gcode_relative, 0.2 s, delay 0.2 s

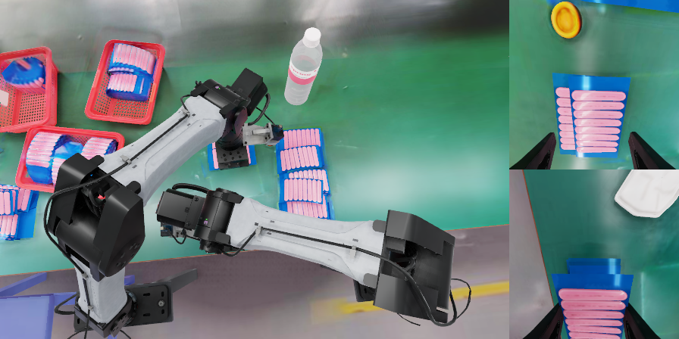R 147 79 46, 1 10 -100, 100 -3 1, 56. L 328 41 34, 2 -1 -100, -100 -5 -2, 72. Camera 101 12 700, 25 -2 -97, -10 -100 0

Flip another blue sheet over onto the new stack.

T1 G91 G1 X-0.2 Y-1.3 Z-6.3 A0.0 B0.0 C0.0 S50.9
T2 G91 G1 X-1.7 Y0.7 Z-4.7 A0.1 B0.1 C-0.9 S72.3
